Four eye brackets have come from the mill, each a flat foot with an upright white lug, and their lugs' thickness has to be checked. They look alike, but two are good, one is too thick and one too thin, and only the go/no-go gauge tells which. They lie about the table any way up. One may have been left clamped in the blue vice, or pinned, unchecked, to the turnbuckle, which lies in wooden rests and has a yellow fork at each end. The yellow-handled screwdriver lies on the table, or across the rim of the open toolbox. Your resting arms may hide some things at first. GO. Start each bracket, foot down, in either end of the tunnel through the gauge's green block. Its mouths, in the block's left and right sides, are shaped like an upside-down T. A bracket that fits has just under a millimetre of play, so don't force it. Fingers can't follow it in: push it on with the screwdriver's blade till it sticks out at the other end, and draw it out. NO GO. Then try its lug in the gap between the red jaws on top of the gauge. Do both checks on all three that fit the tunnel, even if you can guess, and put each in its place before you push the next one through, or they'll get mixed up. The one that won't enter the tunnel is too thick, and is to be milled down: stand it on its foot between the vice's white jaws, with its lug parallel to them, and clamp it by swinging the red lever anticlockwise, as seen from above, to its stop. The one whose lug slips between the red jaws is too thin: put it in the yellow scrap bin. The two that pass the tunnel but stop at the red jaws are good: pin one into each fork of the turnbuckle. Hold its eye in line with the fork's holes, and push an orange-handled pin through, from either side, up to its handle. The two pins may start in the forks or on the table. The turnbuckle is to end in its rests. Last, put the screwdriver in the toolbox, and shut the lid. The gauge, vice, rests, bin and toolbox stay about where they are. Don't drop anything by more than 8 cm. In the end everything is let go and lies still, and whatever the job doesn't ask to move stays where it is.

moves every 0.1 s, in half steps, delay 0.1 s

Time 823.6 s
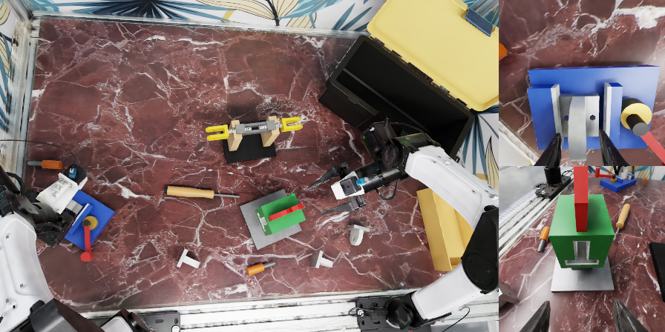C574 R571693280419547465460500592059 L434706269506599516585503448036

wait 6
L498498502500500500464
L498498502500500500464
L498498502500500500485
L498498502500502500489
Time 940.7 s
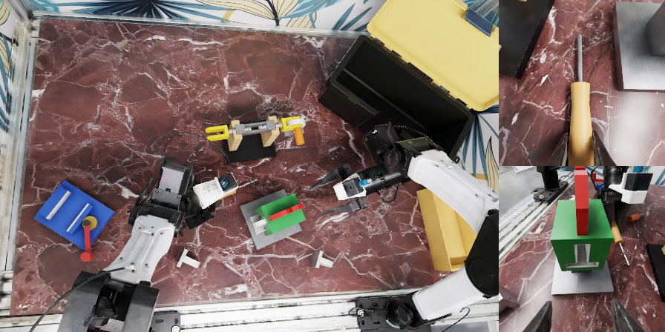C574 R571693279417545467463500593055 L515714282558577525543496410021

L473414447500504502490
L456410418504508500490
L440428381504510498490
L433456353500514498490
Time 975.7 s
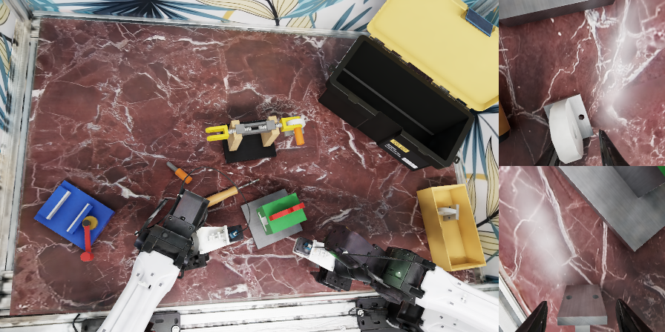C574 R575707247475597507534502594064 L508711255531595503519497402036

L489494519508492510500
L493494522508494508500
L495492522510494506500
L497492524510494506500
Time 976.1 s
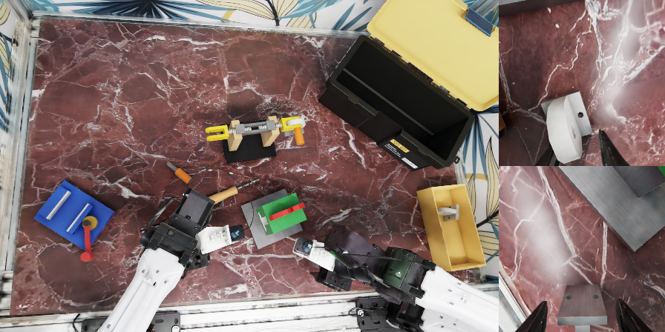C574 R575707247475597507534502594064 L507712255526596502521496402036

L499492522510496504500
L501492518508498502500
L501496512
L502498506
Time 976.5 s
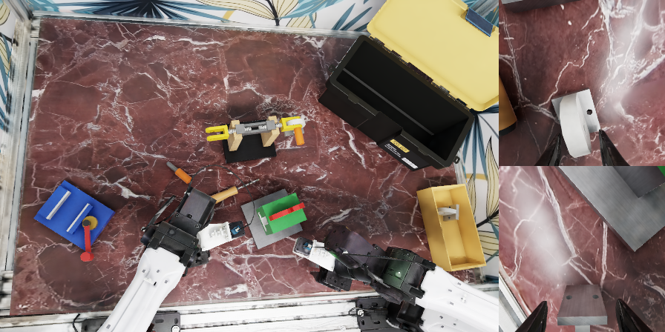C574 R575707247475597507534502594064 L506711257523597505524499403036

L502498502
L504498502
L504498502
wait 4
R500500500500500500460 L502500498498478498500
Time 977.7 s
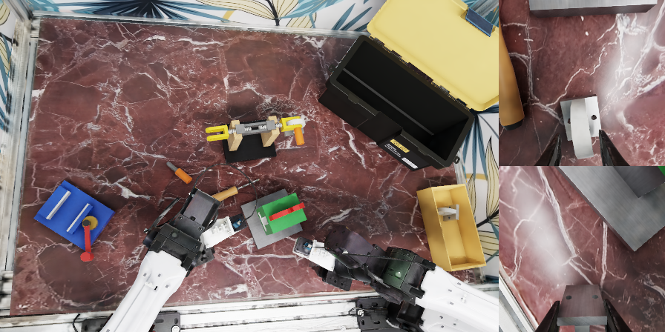C574 R575707247475597507534502594040 L508710258524597509538500407036

R500500500500500500461 L490510492500482502464
L488510493500490502486
L488510491498494502488
L488510491498496504488
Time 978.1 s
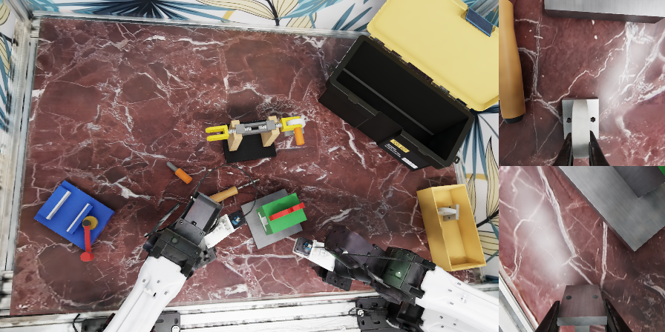C574 R575707247475597507534502594040 L508709258524596512546500411014

L488510491498496504488
R508482494498500496490 L490510492
R519466489494500492490 L490510492
R521436487490504492490 L490510492
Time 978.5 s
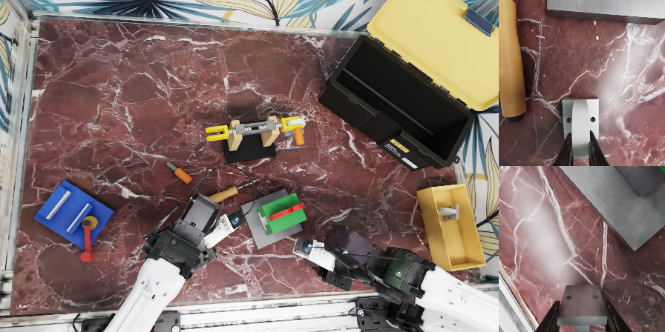C574 R575707247476597507534502594040 L508709258524596513547500412014

R515408489488510495490 L492510490
R500374494482520505490 L487492479492500506490
R496356496474530509490 L481476469488500509490
R486346503467540510490 L473448471488498509490
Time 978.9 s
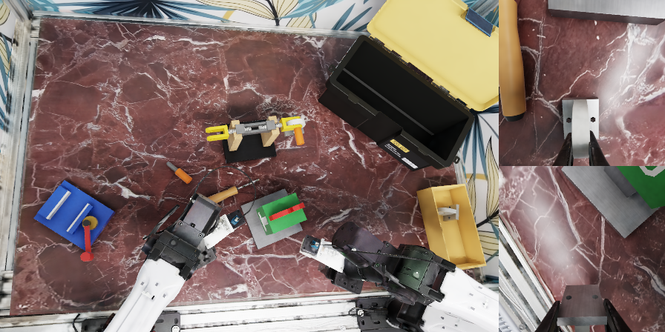C574 R575693246478597502538506592040 L507709257523597513548500412014

R478348507461544512490 L471420479490494508490
R467364514455550512490 L448400503498490500490
R461374520449554514490 L419394518502488498490
R450386532445558515490 L387412525504488498490
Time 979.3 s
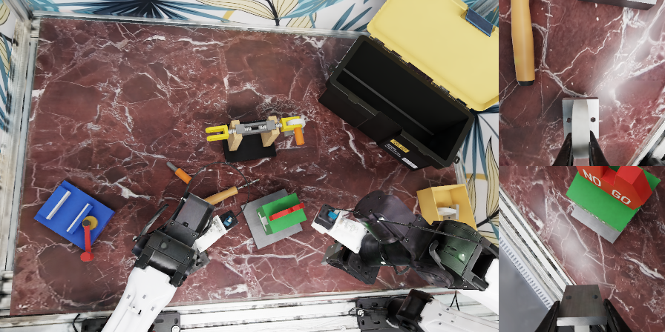C574 R569669252469595494555523580040 L500700256518598511553500415014

R440394539443562517490 L379426524504492496490
R432414547439564519490 L375444524506494494490
R427430553437566521490 L374448530508494494490
R425456556433566519490 L374458532506494494490
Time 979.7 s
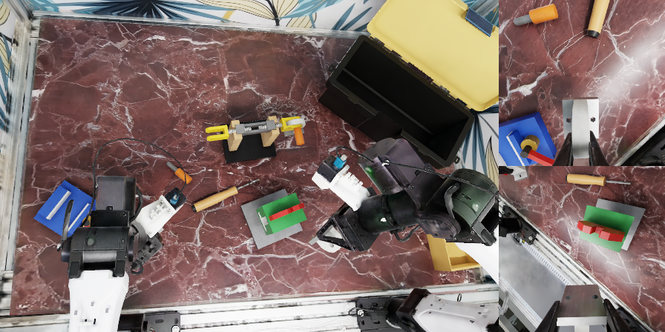C574 R559655262457589483573545552040 L476690261513598516568502427014

R423472560431566519490 L372466534506492492490
R421496564431562521490 L368476538508488494490
R416510572435560523490 L364484541510484494490
R420526572439556525490 L380506544514486499490
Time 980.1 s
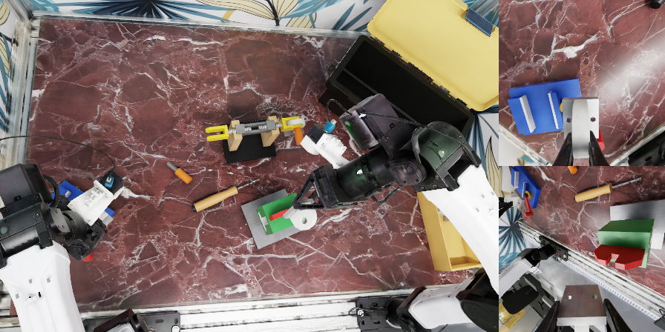C574 R548655273446579472581558509040 L451688264511598516579501439014

R424536572443554525490 L390524549518488501490
R441542557447546521490 L432540541516494501490
R456548544449540516490 L460544538516498501490
R471534529457530512490 L489542527512500499490
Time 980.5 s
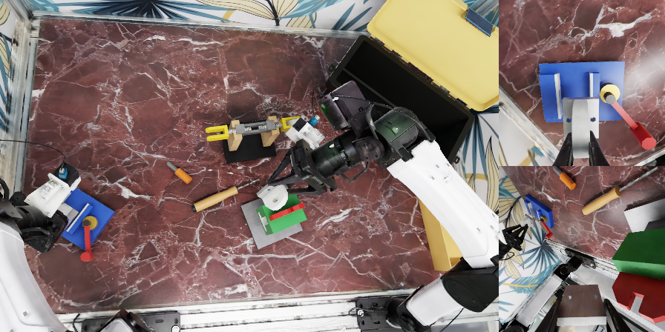C574 R539665282434567467575559471040 L435694267509598518585502448014

R483518517465522510490 L503540516508502494490
R487498513477514511490 L501522516508502494490
R492488510487508511490 L501506518508502494490
R494488508494506510490 L499498520508502496490
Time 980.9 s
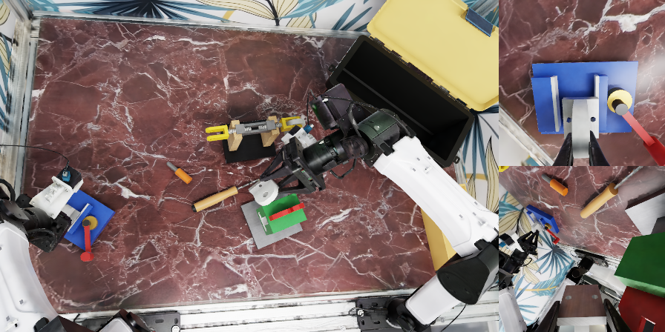C574 R537671284430561464570554454040 L435700267509598518586502448014

R496490506494504508490 L501498516508502494490
R498488506496502508490 L503498516508502494490
R498484508498502508490 L503498514506502494490
R498486508500502508490 L503498512506502496490
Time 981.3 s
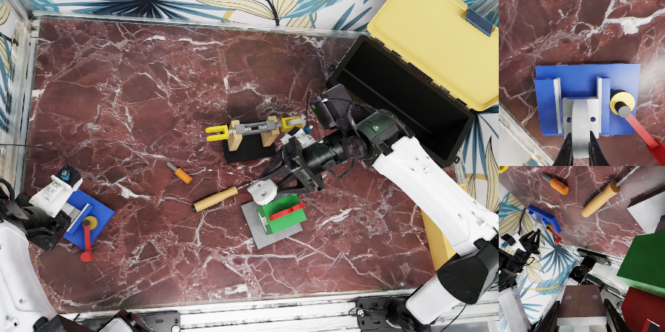C574 R537671284428560464569554452040 L435701268510598520586502448014

R498490506 L502496508
R498492504 L500494506
R498494500 L500494504
L498496502
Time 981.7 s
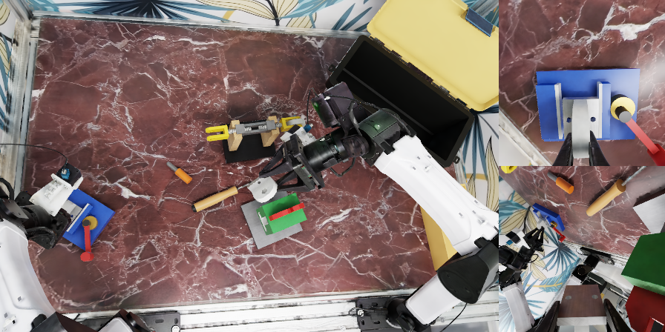C574 R536670285426557464567556451040 L435701269511597522585502448014

L498496502
L498496502
L498496502
L498496502
L498496502
L498496502
L498496502
L498496502
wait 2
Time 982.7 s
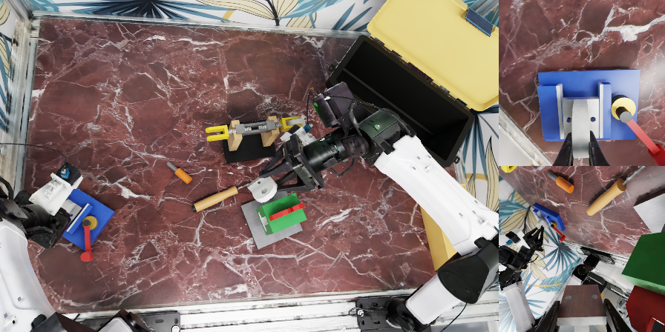C574 R536670285426557464567556451040 L435700269511597522585502448014

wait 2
L500502498500500498490
L500504500502500496490
L502508500
L502512500504498496490
L504518500504500496490
L504524498
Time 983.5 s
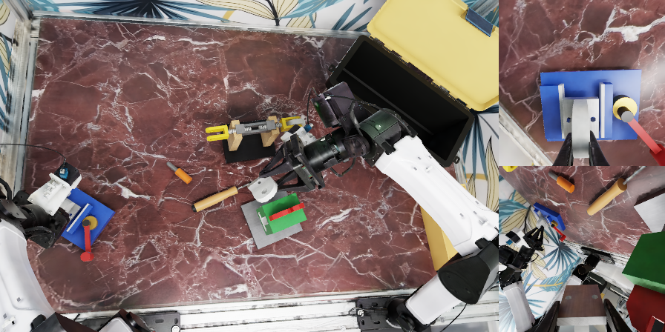C574 R536669285426557464567556451040 L435700270511597524585503448014

L506530496
L506532496
L508532496498500494490
L500500500500500500490
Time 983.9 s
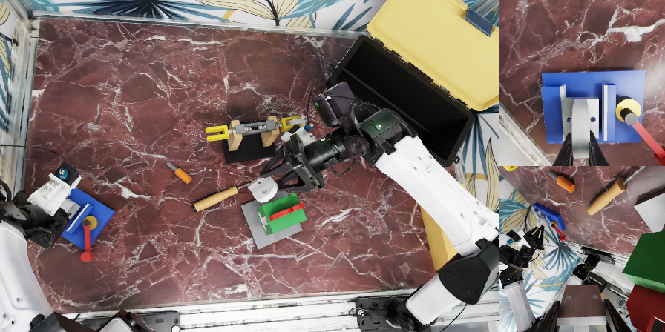C574 R536669285426557464567556451040 L434701270511596525585504448014

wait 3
L502500500
L506500498498500500490
L508502496496498498490
L510502494494498498490
L510506494494498498490
L510510494
L506516492
L506522492
L504528492
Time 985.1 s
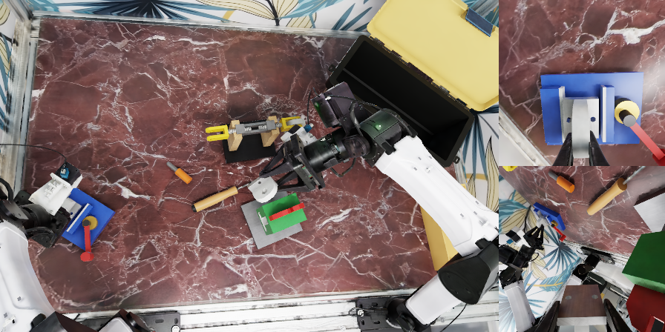C574 R536669285426557464567556451040 L435701270511596525585503448014

L506534490494498498490
L506532490494498498490
L506534490494498498490
L506536490494498498490
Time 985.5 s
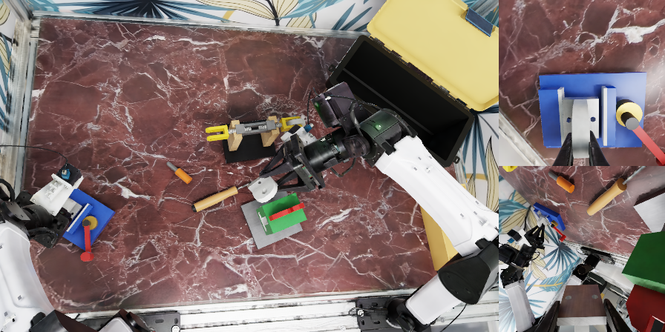C574 R536669285426557464567556451040 L435703270511596525585504448014

L506534490492498498490
L506530490492498496490
L506524490492498496490
L506522490494498498490
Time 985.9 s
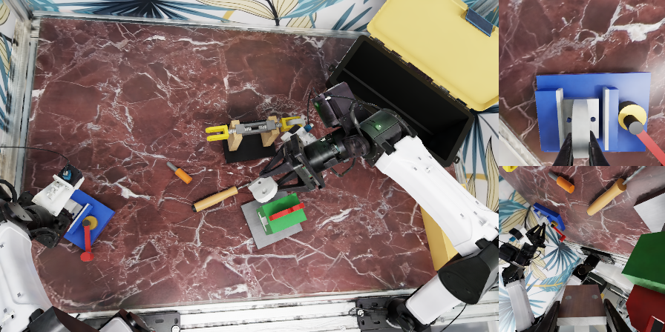C574 R536669285426557464567556451040 L435704270511596525585504448014

L508522490494498496490
L506522490494498496490
L506522490494498498490
L500500500500500500490
hold
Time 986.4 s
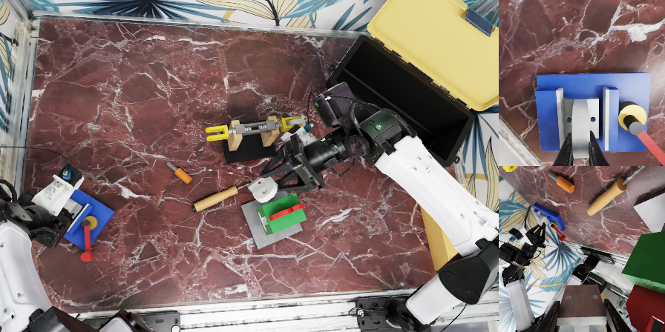C574 R536669285426557464567556451040 L435704270511596525586504448014

L500498500
hold
L500498500500500500526
L500500500500500500526
L500498500500500500520
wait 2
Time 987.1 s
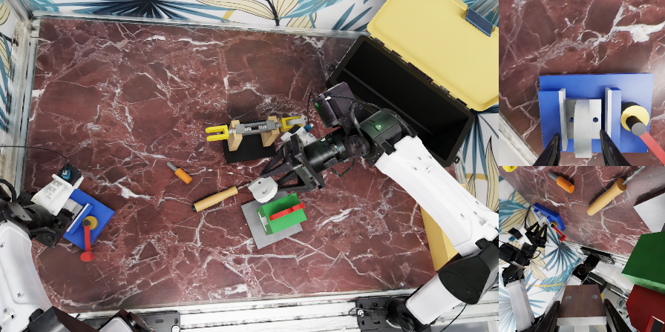C574 R536669285426557464567556451040 L434704271510596526586505448038

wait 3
L508480492496500496500
L513460485492500494500
L515438481490494494500
L515424479488488495500
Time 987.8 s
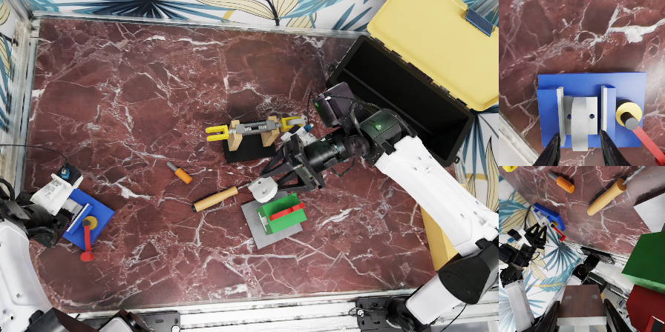C574 R536669285426557464567556451040 L435701270512596524586502448038

L520414459478466501500
L525410443468448504500
L536432422460430508500
L545454408457418510500
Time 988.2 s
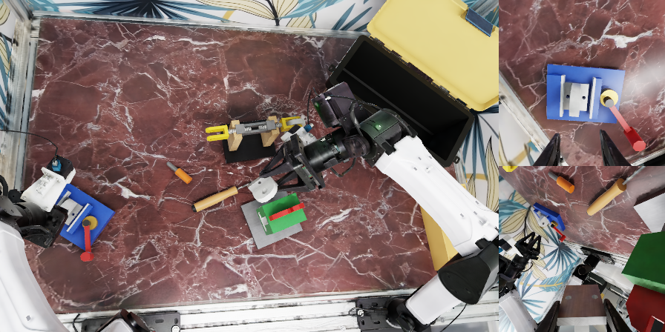C574 R536669285426557464567556451040 L437688267507598518592500461038

L553492400455416510500
L555518401457418510500
L546552414462432506500
L533568434468446506500
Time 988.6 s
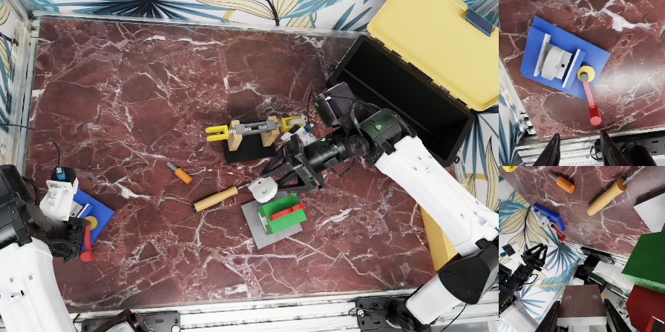C574 R536669285426557464567556451040 L446686256500600501600500495038

L516566457478462507500
L503558474486476507500
L492538490492486508500
L490522498496492506500
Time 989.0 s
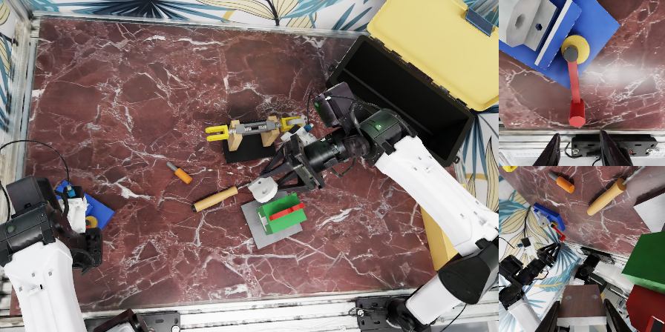C574 R536669285426557464567556451040 L451696249502599489599500512038

L492512500498494506500
L494508496498496506500
L496508494
L498506492
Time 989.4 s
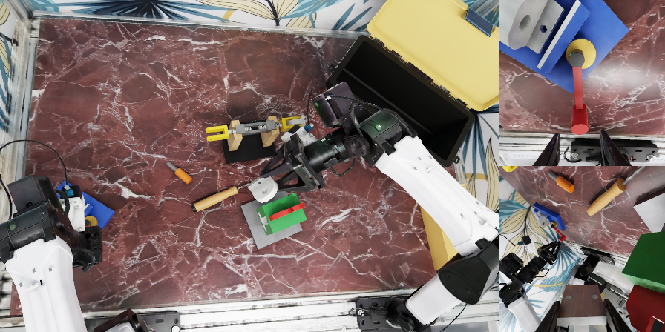C574 R536669285426557464567556451040 L450697249501599489599501515038

L498506492
L498502496
hold
hold
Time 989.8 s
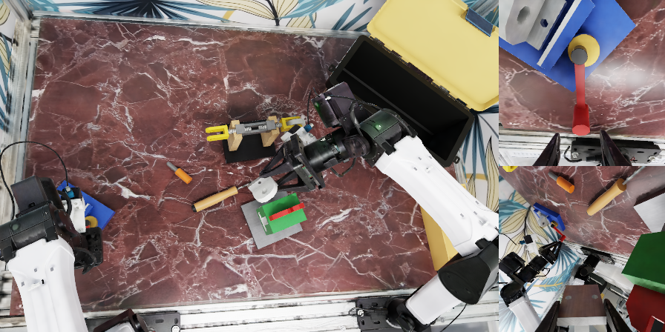C574 R536669285426557464567556451040 L450698248499599487599503515038

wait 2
L500488498498502498500
L500478496496502496500
L498502502498502498500
L494532510502502500500
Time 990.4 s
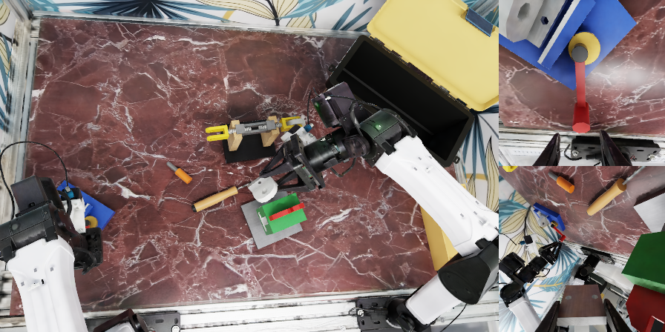C574 R536669285426557464567556451040 L450697248499599487599503516038

L498550502500502498500
L502556494496502496500
L500532500498502498482
L496516506502502498482
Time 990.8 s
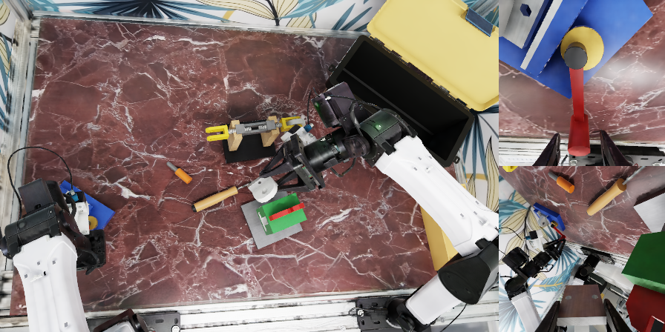C574 R536669285426557464567556451040 L450704247501599484599502515034

L496504506504502500490
L498502504
hold
hold
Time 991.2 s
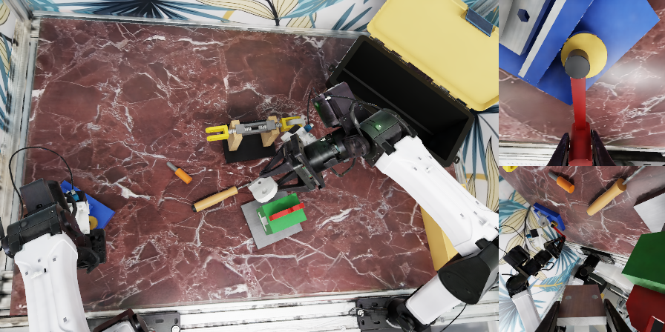C574 R536669285426557464567556451040 L450705248500599485599502515021

L510500500500480500500
L520500503500456500500
L528500505500438502500
L538500510500430500500
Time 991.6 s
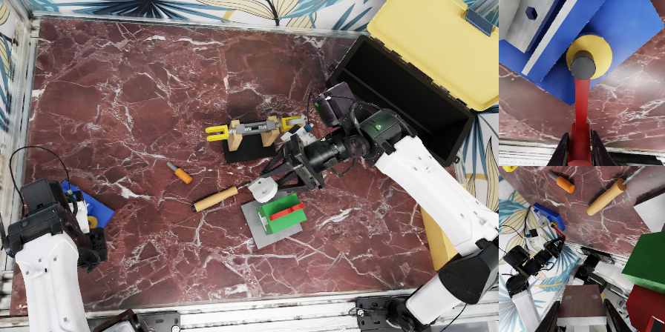C574 R536669285426557464567556451040 L450705248500599485597504524021

L543500514500426498500
L545500518502424496500
L543500520502424496500
L541500524502424496500
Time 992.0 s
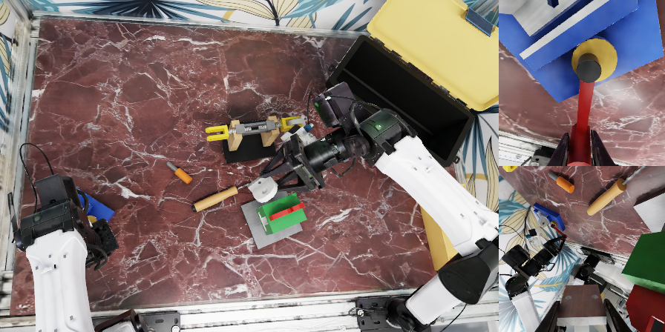C574 R536669285426557464567556451040 L455705250503599486584505553021

L539500528502424496500
L537500530502424496500
L532498534502424496500
L528498539502424496500
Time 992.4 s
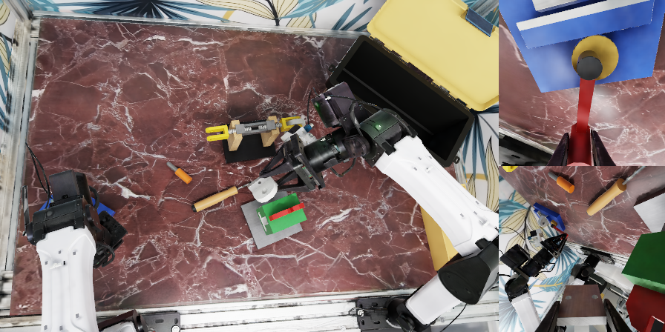C574 R536669285426557464567556451040 L460706253507599489562504578021

L524496545502424496500
L522494549504424498500
L517494555506426498500
L513494557506426500500
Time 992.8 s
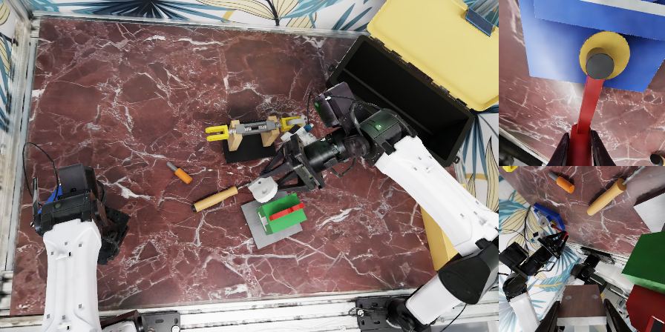C574 R536669285426557464567556451040 L463706257511599491533505594021

L509494557506428500500
L505494558508432500500
L501492554508444500500
L498492550508454500500
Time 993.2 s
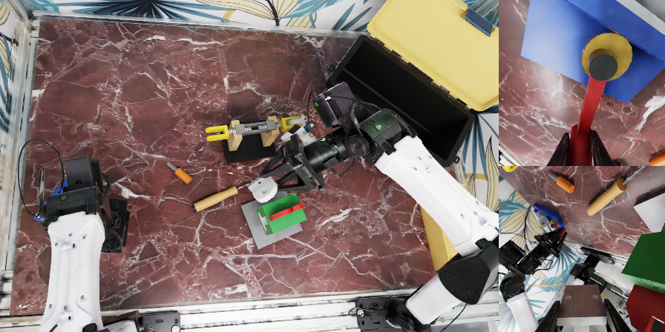C574 R536669285426557464567556451040 L465706262513599495501505600021

L496492544508466500500
L496492538508474502500
L494492536508478502500
L494492534508480502500
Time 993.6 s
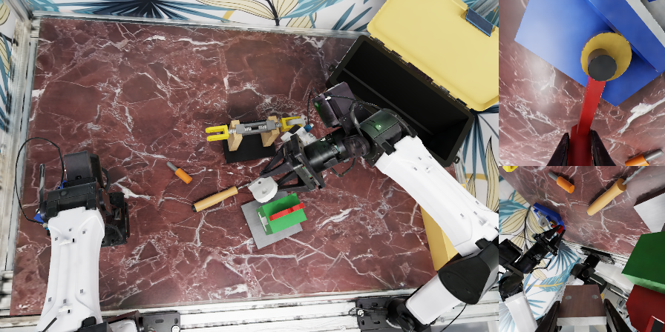C574 R536669285426557464567556451040 L465706265514599498485504599021

L494492534506480502500
L492492534506480502500
L492492534506480502500
L492492532508480502500
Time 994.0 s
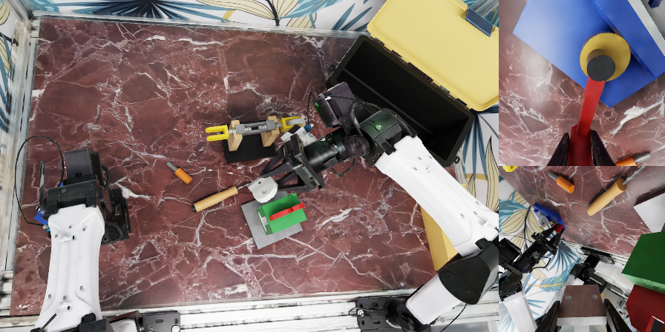C574 R536669285426557464567556451040 L465706267514599499477504597021

L492492532508480504500
L490494532506480504500
L490492532506480504500
L491492530506480502500
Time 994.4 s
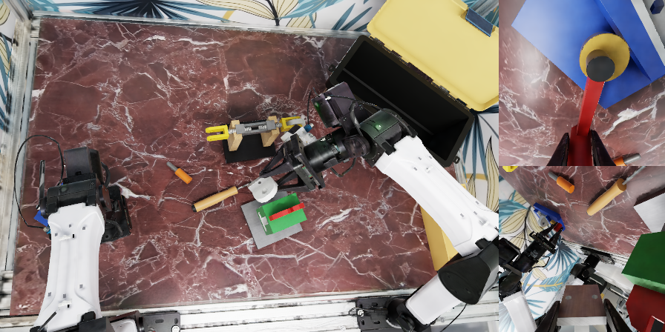C574 R536669285426557464567556451040 L464706268514599501469504595021

L491492528506486502500
L493492524506490502500
L493492522506494502500
L493492522506494502500
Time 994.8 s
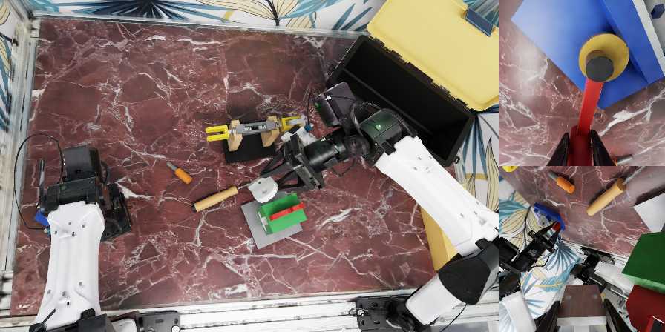C574 R536669285426557464567556451040 L464706269514599502464503593021

L493492522506496502500
L493494518504496502500
L495496512
L498498504
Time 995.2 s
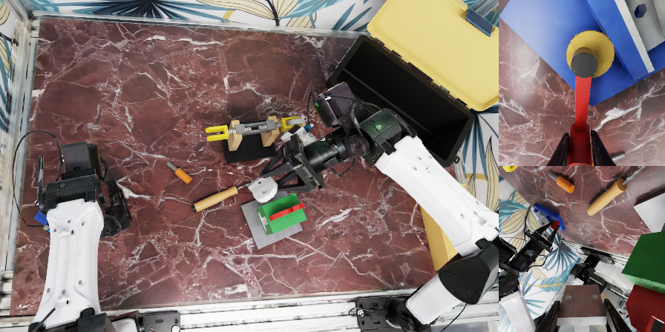C574 R536669285426557464567556451040 L464706272513599504463501593021

hold
hold
L498500502502502502516
L498500502502502502516
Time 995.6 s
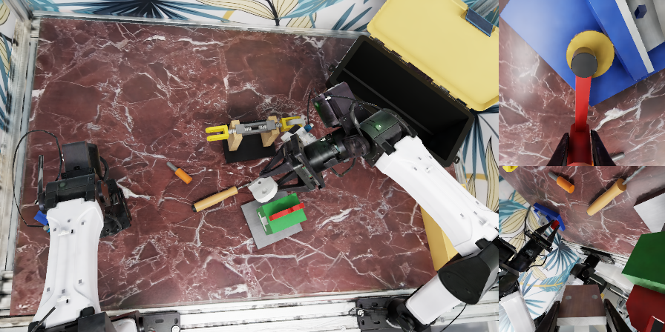C574 R536669285426557464567556451040 L463706272513599504462501592024

L500500498500502502509
L502502490
L505502488
L505502488
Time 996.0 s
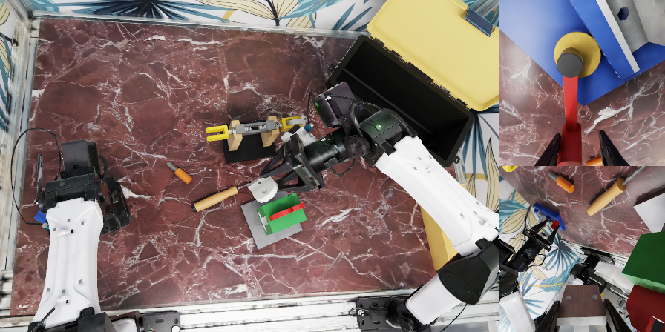C574 R536669285426557464567556451040 L463705273511599506462499592036

L507482484494500498500
L507462478490500498500
L505444484496508500500
L504432494504516502500
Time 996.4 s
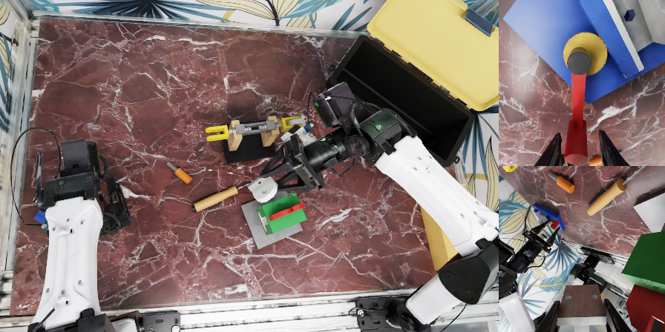C574 R536669285426557464567556451040 L463703272512599504462501593036

L508430490511542513500
L513430489515564521500
L523434483521582529500
L527436481524590535500
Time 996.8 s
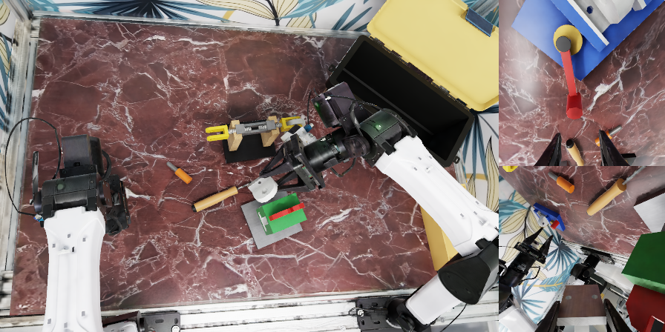C574 R536669285426557464567556451040 L465693273507599509482492598036

L533442478526592539500
L535454476524592541500
L537466472522588543500
L537470476524586545500
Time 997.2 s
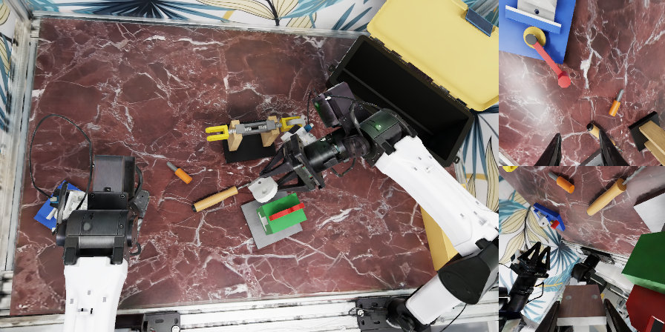C574 R536669285426557464567556451040 L473682271497597525531477592036

L539470480528584547500
L541468484532582550500
L543466490534578550500
L544464496538576550500
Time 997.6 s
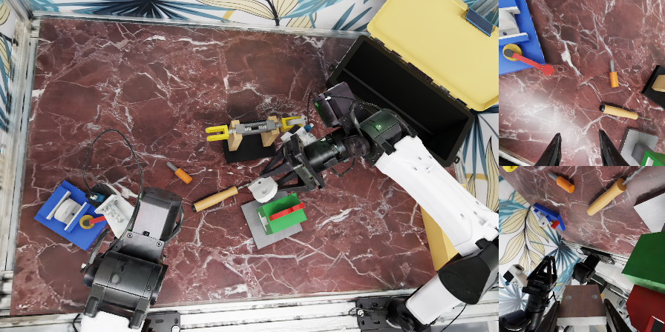C574 R536669285426557464567556451040 L482676265493591541573477564036

L548462498542572550500
L552462501546572550500
L560458503550570550500
L566456507554568549500
